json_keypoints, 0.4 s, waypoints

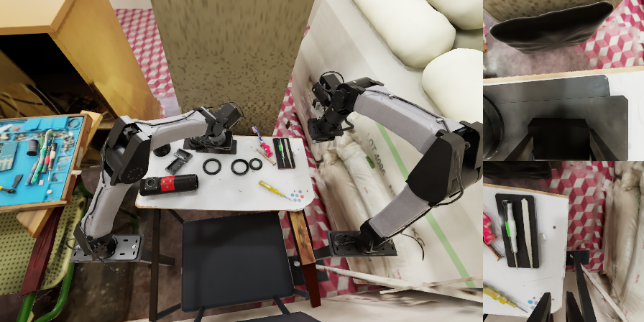R 329 -283 135, 13 2 -99, 6 -100 -1, 16. L 391 63 16, 32 -4 -95, -11 -99 0, 49. Camera -88 -1 727, 49 -2 -87, -2 -100 2
{"right": {"points": [313.5, -285.1, 253.6, 328.1, -265.0, 134.8, 330.2, -301.2, 134.5]}, "left": {"points": [352.8, 67.7, 129.8, 387.5, 28.7, 16.4, 395.3, 97.0, 16.2]}}

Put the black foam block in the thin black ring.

{"right": {"points": [313.3, -285.1, 253.7, 327.9, -265.1, 134.8, 329.9, -301.3, 134.5]}, "left": {"points": [327.1, 71.2, 180.8, 365.7, 31.1, 69.9, 373.4, 93.9, 68.0]}}
